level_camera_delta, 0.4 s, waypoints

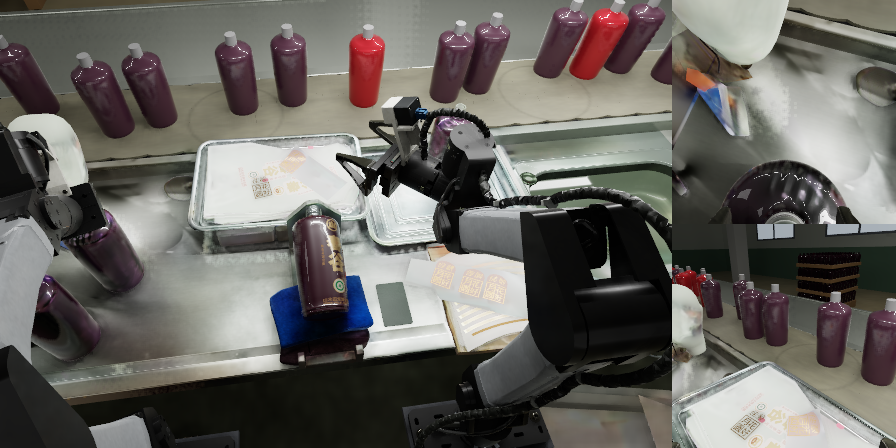R 41 476 519, -81 0 58, 58 0 81, 92. L -395 522 410, -30 71 63, 91 0 43, 51. Camera 711, 1 80 60, 100 -1 0

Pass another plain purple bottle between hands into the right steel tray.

R495502499499498499501 L499503502500500500501
